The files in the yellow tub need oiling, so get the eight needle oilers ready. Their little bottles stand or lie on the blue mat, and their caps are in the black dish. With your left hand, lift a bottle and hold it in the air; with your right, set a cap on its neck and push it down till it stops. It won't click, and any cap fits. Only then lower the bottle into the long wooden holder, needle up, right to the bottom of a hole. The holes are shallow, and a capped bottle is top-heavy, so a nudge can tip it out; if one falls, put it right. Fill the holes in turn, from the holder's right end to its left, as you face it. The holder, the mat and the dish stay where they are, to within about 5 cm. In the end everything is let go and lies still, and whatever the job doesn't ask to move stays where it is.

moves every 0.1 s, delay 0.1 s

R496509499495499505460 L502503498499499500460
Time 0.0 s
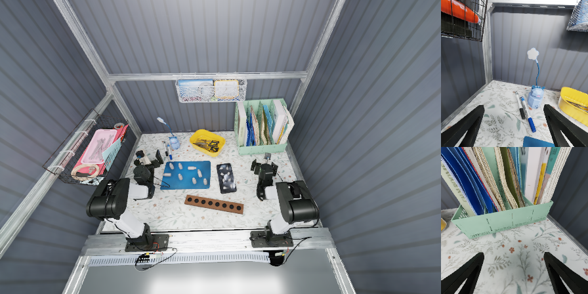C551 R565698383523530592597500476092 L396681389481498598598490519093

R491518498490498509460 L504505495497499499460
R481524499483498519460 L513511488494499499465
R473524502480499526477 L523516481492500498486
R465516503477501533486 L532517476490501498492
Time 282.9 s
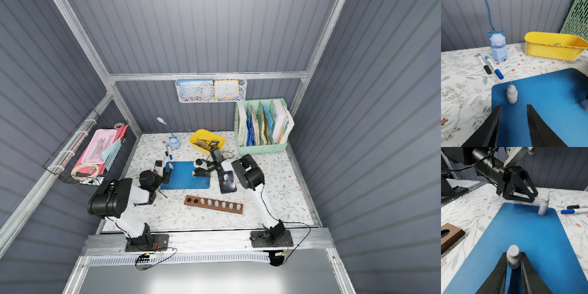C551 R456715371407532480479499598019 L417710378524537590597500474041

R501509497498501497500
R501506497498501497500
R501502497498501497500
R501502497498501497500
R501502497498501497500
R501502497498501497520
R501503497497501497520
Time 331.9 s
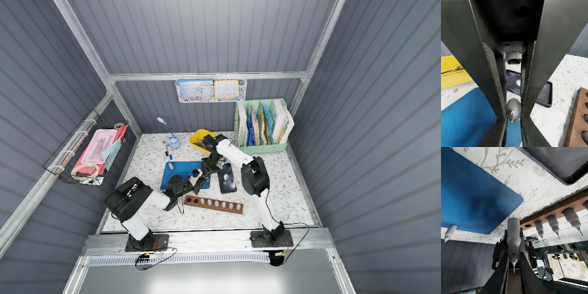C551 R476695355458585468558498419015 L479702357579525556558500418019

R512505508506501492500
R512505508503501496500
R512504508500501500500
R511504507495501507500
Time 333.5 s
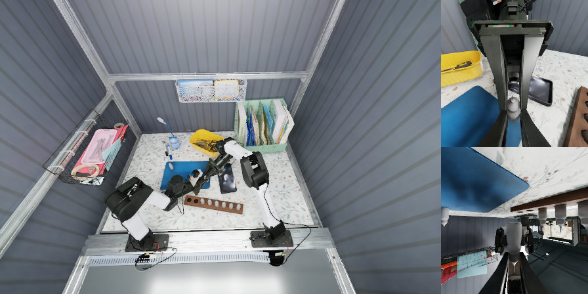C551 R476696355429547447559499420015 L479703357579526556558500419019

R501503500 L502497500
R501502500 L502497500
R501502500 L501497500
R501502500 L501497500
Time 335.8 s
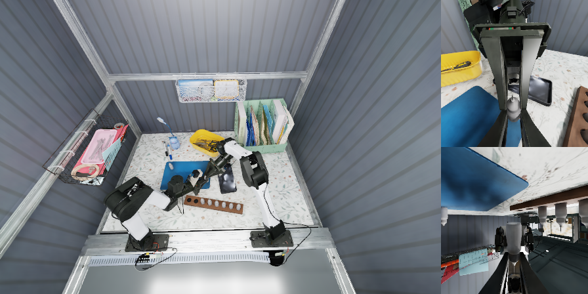C551 R476696355428544446559498419015 L479703356579526556558500418019

R500501500501500499513 L501498500
R499499500500501500509
R497497497
R497496496
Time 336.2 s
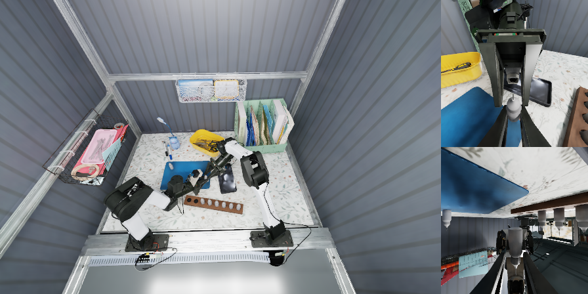C551 R478698357429547448559499419027 L479702356579525556557500418019

R497496496
R501493496498499501500 L490506502495493502500
R505491495497499500500 L481512504490487503500
R514486499499500498500 L460521499483475506500
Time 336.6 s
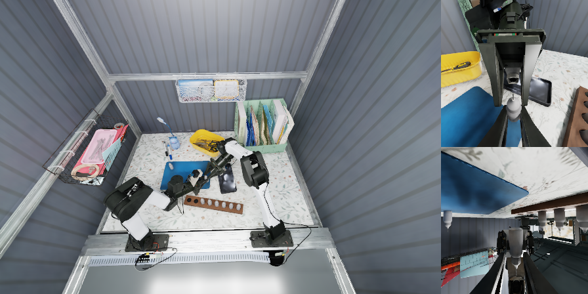C551 R478698357429547448558498419027 L479702357579526556558499419019

R523482505501501497500 L442532493476465508500
R533478504504503494500 L432537484475458511500
R541473504507507492500 L430543477474456513500
R545467496509508491500 L443539474479461512500
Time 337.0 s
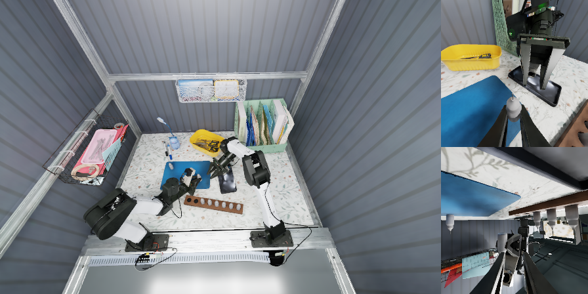C551 R484698358430550448557494418027 L468699355561531572578491438019

R544462491509509491500 L452532475484466512500
R540465491509509492500 L461530478488470512500
R538471491507509492500 L466528478490473512500
R530479493505507494500 L471525479494476510500
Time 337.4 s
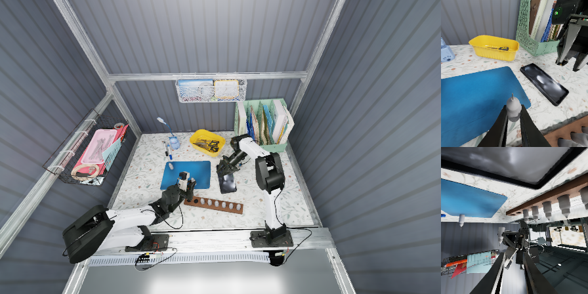C551 R497689355431559459549496413027 L462698349542537583591487460019

R522483494504506496500 L474519480497477509500
R512487496503503499500 L479514481501478505500
R506488496502502500500 L481512481503479503500
R503488498503501501500 L484517480505481503500
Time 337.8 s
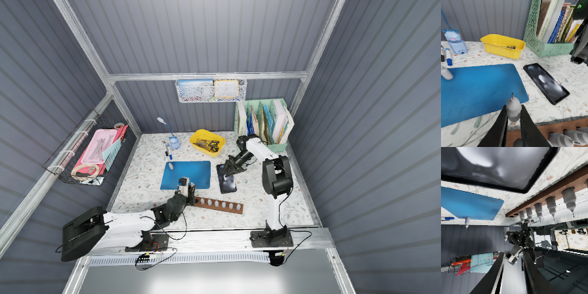C551 R503687354431563464544496410027 L462697342531535588595485472019

R503488498 L486523480505482505500
R503488498 L489530480505486506500
R503487498503501501500 L489531480505488506500
R502489498 L489530485504492507500
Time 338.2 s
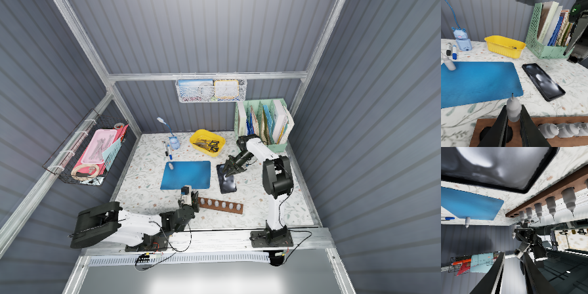C551 R503686354431563464544497410027 L466700335525530592596484479019

R502493499 L488530489502494509500
R501498499 L485527495501495511500
L482525497500496512500
L481520499500496512500
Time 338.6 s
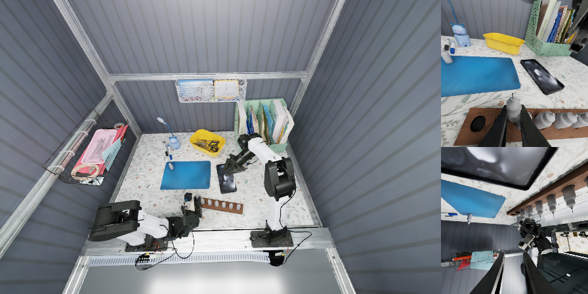C551 R504684354430564467543500410027 L469706331524529593597484479019

L481517498500496512500
L481517498500496512500
L481518498500496513500
L480518499500496513500
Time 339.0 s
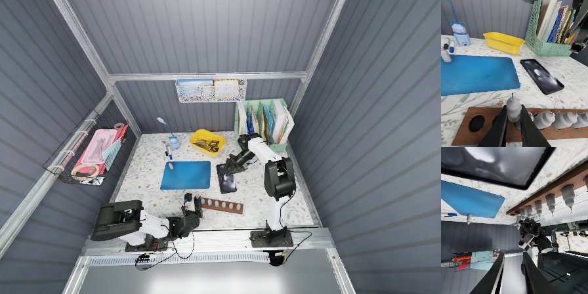C551 R504683353431564466543499410027 L469706331525529593596483480019

L480518499500496513500
L482516499500497512500
L485514498499498511500
L490509499499499508500
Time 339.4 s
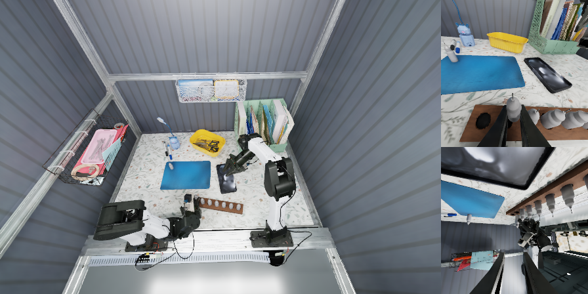C551 R504683353431564466543499410027 L466709331520530593598489482019

L495504499500499504500
L498501500
hold
hold
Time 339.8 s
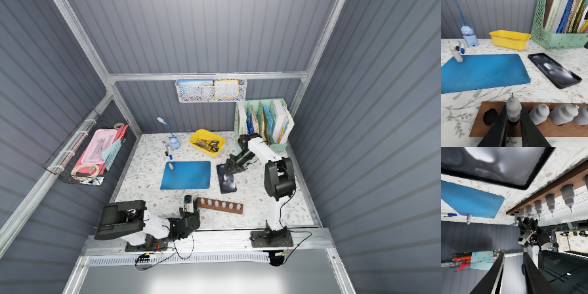C551 R504683353431564466543499410027 L464710331518531593598495483019

hold
hold
hold
hold
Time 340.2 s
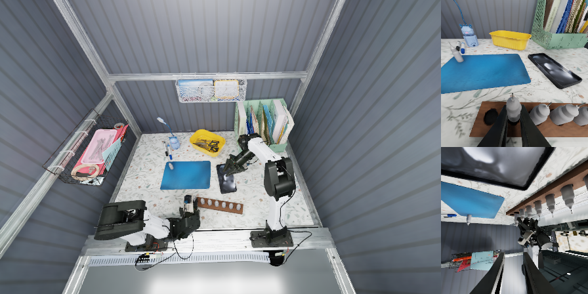C551 R504684353431564466543498410027 L464710331518531593598495483019

hold
L501501500
L502502499500501500500
L501504499499501502500
L500506499499501503500
L501507499499501503500
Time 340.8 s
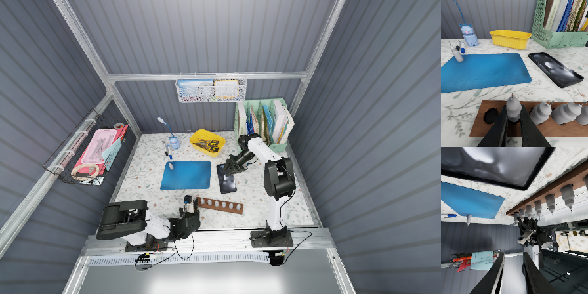C551 R504684353431564466543498410027 L464711330517531593598496483019

L501509499499501504500
L502507500499501503500
L502507500499501504500
L502505500499501503500
